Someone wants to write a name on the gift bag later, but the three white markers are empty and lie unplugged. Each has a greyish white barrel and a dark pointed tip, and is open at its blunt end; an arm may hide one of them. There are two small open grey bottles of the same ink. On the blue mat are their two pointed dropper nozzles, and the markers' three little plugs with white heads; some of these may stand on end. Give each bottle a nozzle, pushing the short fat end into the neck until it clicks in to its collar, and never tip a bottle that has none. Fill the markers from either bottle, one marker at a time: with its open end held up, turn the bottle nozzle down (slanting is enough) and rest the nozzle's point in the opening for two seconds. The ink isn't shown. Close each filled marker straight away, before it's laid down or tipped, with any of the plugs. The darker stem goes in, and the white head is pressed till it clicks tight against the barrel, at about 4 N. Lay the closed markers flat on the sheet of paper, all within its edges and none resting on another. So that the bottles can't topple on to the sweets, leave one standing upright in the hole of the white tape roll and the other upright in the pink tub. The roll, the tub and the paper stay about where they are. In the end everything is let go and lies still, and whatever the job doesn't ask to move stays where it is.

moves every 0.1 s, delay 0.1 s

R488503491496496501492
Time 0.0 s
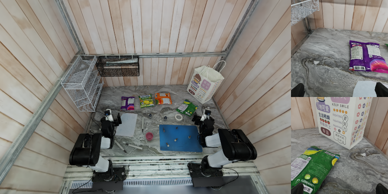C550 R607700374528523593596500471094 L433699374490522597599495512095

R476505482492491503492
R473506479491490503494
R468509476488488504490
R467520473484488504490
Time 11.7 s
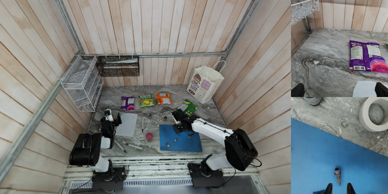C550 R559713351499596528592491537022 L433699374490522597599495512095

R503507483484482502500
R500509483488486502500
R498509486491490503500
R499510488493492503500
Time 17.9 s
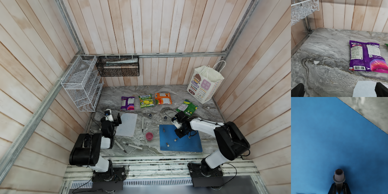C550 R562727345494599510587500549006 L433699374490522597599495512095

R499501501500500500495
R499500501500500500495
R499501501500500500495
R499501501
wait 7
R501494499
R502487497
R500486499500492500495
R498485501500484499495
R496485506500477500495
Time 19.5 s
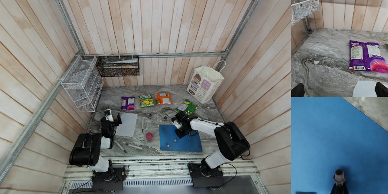C550 R562727345495599509585500553006 L433699374490522597599495512095

R494487509500472500495
R495491508500470500495
R496494505498469500495
R496494504498468500495
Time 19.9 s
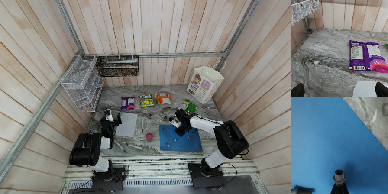C550 R561725347493599508572499570006 L433699374490522597599495512095

R496493505499468501495
R495493505499468501495
R495494504499468501495
R495494505498468502495
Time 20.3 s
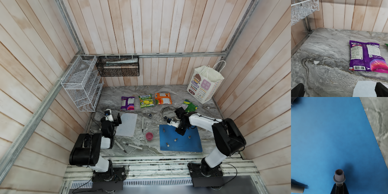C550 R560725350492600505546499589006 L433699374490522597599495512095

R495494504498467502495
R495493504499467502495
R495493503499467503495
R495494504499468503495
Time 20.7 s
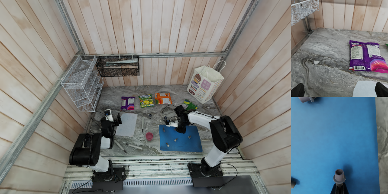C550 R558725352490599503519499598006 L433699374490522597599495512095

R496495505498468503495
R496498503498474503495
R496500500498481503495
R497500497498488502495
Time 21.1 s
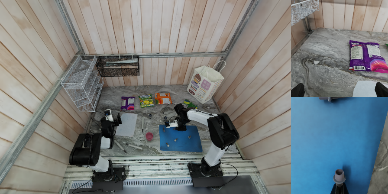C550 R558726354489599500495500600006 L433699374490522597599495512095

R497500497498492502495
R497502497499495502495
R497503497499496503495
R497502497499497502495
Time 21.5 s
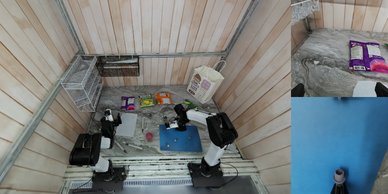C550 R558727354489599500490499599006 L433699374490522597599495512095

R498502495498498502495
R498501494498498502495
R499500494497498502495
R499500494497498502495
R498500494498498502495
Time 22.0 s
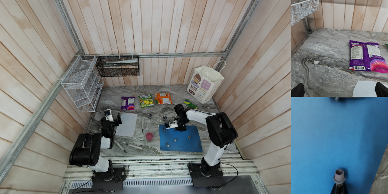C550 R557727355488599500489499599006 L433699374490522597599495512095

R499500494498499501495
R499500494
R500500495
R500500495
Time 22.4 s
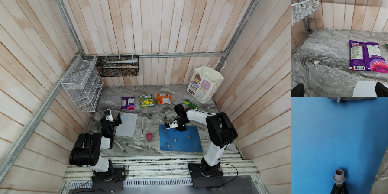C550 R557727355487599499489499599006 L433699374490522597599495512095

R501500495
R501500496
R501500496
R501500496
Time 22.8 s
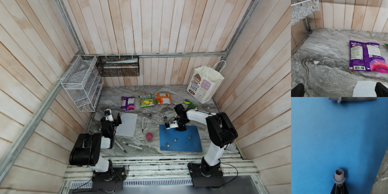C550 R557727354486599499489499599006 L433699374490522597599495512095

R502500496499500499523
R502500496499500499523
R502500497499500499519
R502500498
R502500498
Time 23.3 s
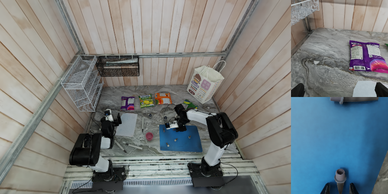C550 R557727354486599499489500599027 L433699374490522597599495512095

R502500498
R502491499
R501482500
R501479501498506502500
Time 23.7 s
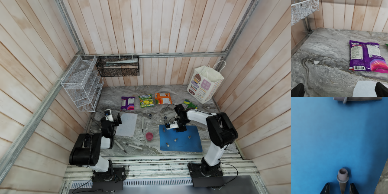C550 R558727352487599495489503599027 L433699374490522597599495512095

R499477507499513506500
R497476514501519509500
R496478516502523511500
R494481516499538508500
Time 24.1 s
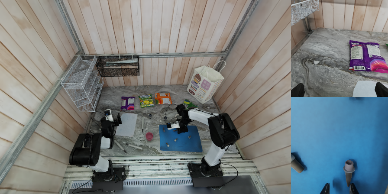C550 R560724349484598490501510600027 L433699374490522597599495512095

R492484516496552505500
R492487515492564502500
R493488515490570501500
R493488515490573500500
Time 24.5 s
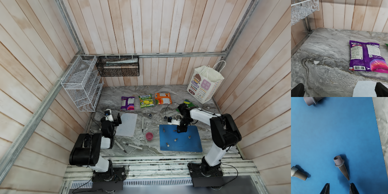C550 R560723350480598490543518589027 L433699374490522597599495512095

R493488516490575499500
R494488516490575499500
R495488517489576499500
R495488517490576499500
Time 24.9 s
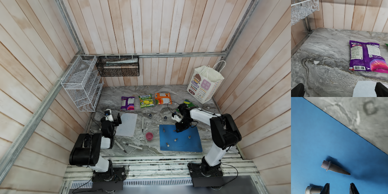C550 R560723350479597489593523530027 L433699374490522597599495512095

R495489517490576498500
R495489518490576498500
R495489518490576498500
R495489518490576498500
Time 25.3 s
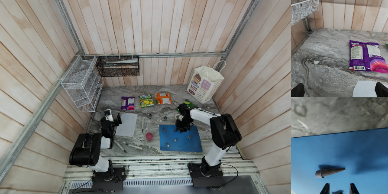C550 R560723349478597489590516459027 L433699374490522597599495512095

R496489518490576497500
R496489519490576497500
R497489519490576497500
R497489519495556498500
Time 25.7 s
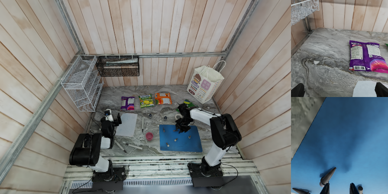C550 R561723348477597489542499409027 L433699374490522597599495512095

R497489519500536499500
R497489519504519500500
R497489519506511501500
R497489519507507501500
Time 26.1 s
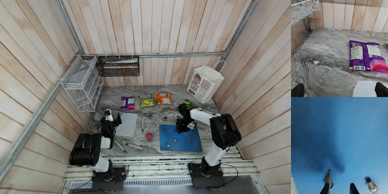C550 R560723348477597489516492402027 L433699374490522597599495512095

R497489519507504501500
R497490518507502501500
R498492516507501501500
R499496509504500500500
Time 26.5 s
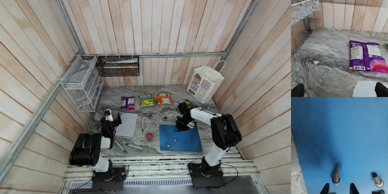C550 R559721352475597494512497401027 L433699374490522597599495512095

R500499504
hold
hold
R502502499
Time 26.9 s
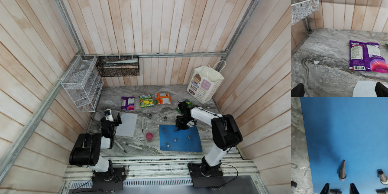C550 R559720353475597496512499401027 L433699374490522597599495512095

R501502499
R501502499
R501502499
hold
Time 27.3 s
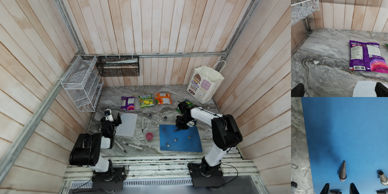C550 R559720353476597496512499401027 L433699374490522597599495512095

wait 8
R499507497500502500500
R499512496500504500500
R499515494499506500500
R499512495499506500500
R499510498500505500500
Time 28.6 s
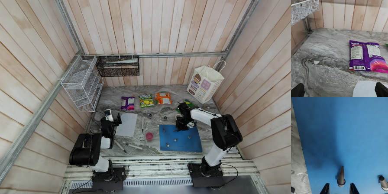C550 R559723352476597497510499401027 L433699374490522597599495512095

R498510498500504500500
R498512496499504500500
R498513496499503500500
R498513496
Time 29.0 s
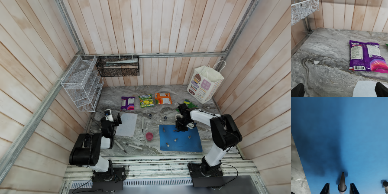C550 R559725352475597498507500400027 L433699374490522597599495512095

R497510496
R497507496
R497504497
R498503496
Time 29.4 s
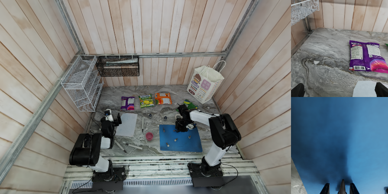C550 R559727352475597499506500400027 L433699374490522597599495512095

R498503495
R499503495
R499502497
hold
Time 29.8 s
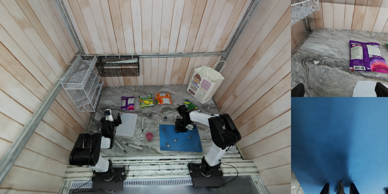C550 R559727352475597498506500400027 L433699374490522597599495512095

R500501498
hold
R500501498
R500501498
R501501498
R501501498499500500473
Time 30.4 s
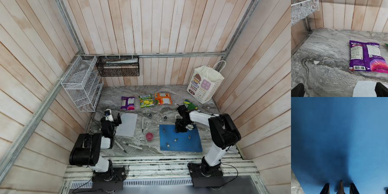C550 R559727352475597498505500400027 L433699374490522597599495512095

R500501498499500500473
R501501498499500499489
R501501499500500499495
R501501499500500499495
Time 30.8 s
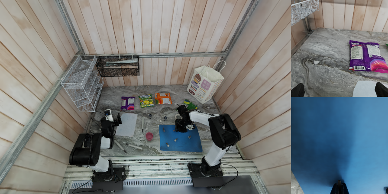C550 R559727351475597498505499400006 L433699374490522597599495512095

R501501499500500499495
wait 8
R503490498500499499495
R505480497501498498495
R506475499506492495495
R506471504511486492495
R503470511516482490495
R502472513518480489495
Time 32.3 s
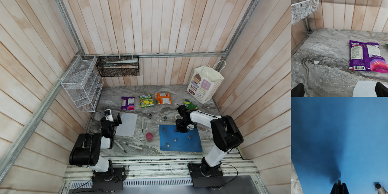C550 R560724350482598500514503401006 L433699374490522597599495512095

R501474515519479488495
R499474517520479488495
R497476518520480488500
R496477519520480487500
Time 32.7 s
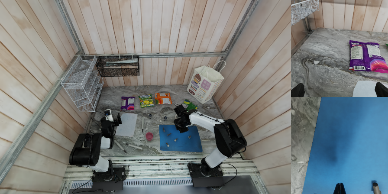C550 R559719351492599512535514407000 L433699374490522597599495512095

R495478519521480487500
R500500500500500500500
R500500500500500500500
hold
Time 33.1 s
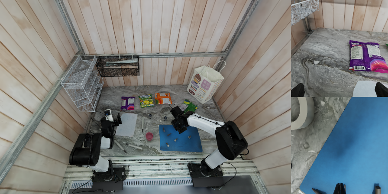C550 R558718352497598518546517413000 L433699374490522597599495512095

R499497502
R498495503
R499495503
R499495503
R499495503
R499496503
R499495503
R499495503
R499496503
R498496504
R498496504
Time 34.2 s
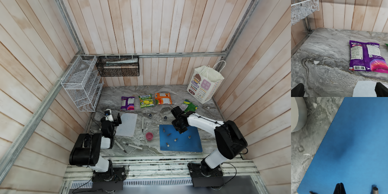C550 R558719352497598517546516413000 L433699374490522597599495512095

R488493498495499504514
R480492492489499507512
R480495491488499506510
R480502485485498506513
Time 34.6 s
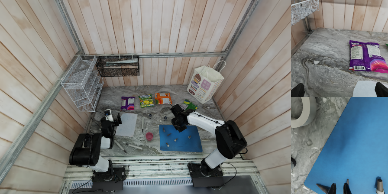C550 R553714353492599515546517413011 L433699374490522597599495512095

R483506480483499505513
R483505481483499506508
R485503484486499505500
R488507486489500504505
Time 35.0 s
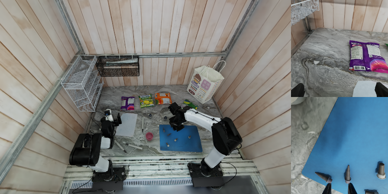C550 R549715351487599504547509412023 L433699374490522597599495512095

R491511487491500502505
R493513488492500501500
R493514490492500501500
R494514491493500501500
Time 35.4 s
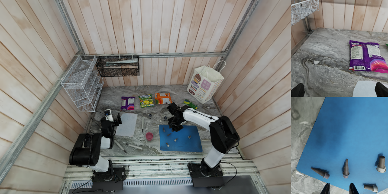C550 R547716348485599497548505412026 L433699374490522597599495512095

R494514492494501501500
R495511494495501501500
R496509495496501501500
R497508495497501501500
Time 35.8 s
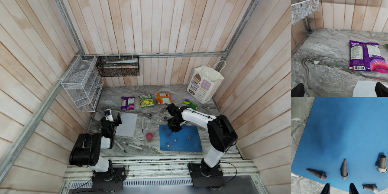C550 R546718347484599494548503412026 L433699374490522597599495512095

R497507496497501501500
R498508496497501501500
R498508496497501500500
R499507496
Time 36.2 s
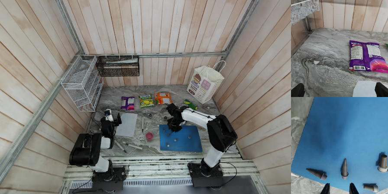C550 R545718347484598494547503412026 L433699374490522597599495512095

R500506496
R500503496
R501502497
R501501498
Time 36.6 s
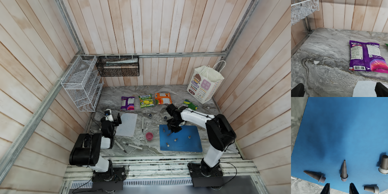C550 R545719347484598493547501412026 L433699374490522597599495512095

hold
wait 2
R500507497
R499513496499499500500
R498516495
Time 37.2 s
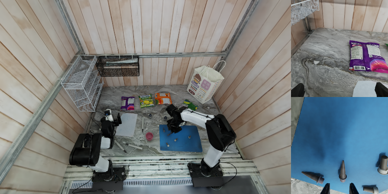C550 R545721345484598491547500412026 L433699374490522597599495512095

R497511499
R497508501501500500500
R497506503
R497508501
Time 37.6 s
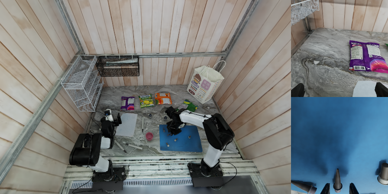C550 R545724344485598490548499412026 L433699374490522597599495512095

R498507500
R498507501
R498508502
R499507502
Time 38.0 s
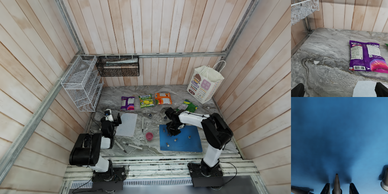C550 R545727344485598490547499412026 L433699374490522597599495512095

R499504502
R499502501
R499502501
R500502501
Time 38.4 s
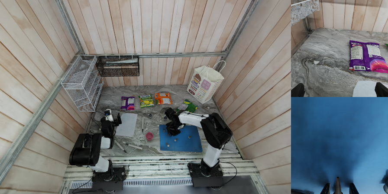C550 R544727344485598491547499412026 L433699374490522597599495512095

R500502501
R500502501
R500502501
R500502501
R500502501500500500474
R500502501500500500474
R501502499499500499489
R501502499499500499495
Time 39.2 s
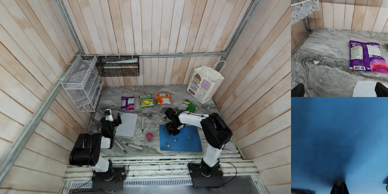C550 R544728344484598491547500412006 L433699374490522597599495512095

R501502499499500499495
R501502499499500499495
R501502499
R501502499
R501502499
R501502499
R501502499
R501502499
R501502499
R501502499
R503491499500499499495
R505480499501498499495
R506475502506493496495
R507470506512488494495
R503466512519483493495
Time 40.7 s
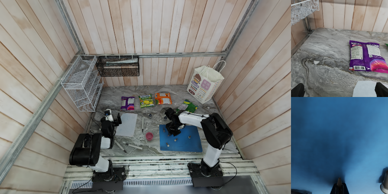C550 R545726343488599492550499414006 L433699374490522597599495512095

R500466515522481493495
R500469517522481491495
R500472518523481490495
R499474521523482490495
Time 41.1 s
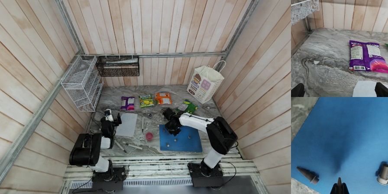C550 R544720346495600507566508425006 L433699374490522597599495512095

R498474523525482490495
R498474525525483490495
R498475526525483489495
R496474528526484489495
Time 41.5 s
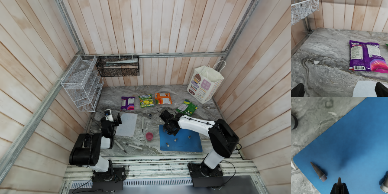C550 R543717349503597525579513441006 L433699374490522597599495512095

R495473529526484489495
R494471530527485489495
R494469531527486489495
R494469530528487488495
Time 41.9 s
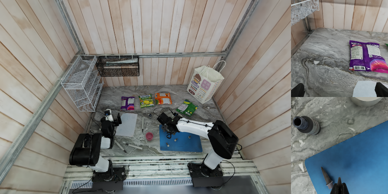C550 R541715354508590544589513457006 L433699374490522597599495512095

R494468529527488488495
R495471524522492492495
R495472524522493492495
R496474522522493491495
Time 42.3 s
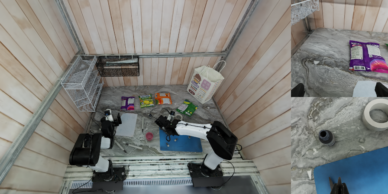C550 R540712359511579560595510470006 L433699374490522597599495512095

R497477518518495493495
R496477518519495493495
R496477519520496492495
R496480517518496493495
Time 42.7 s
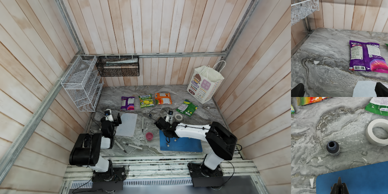C550 R539710362513569571597505477006 L433699374490522597599495512095

R496481517518497492495
R496481519519498492495
R496481517517498493495
R496481514513499496495
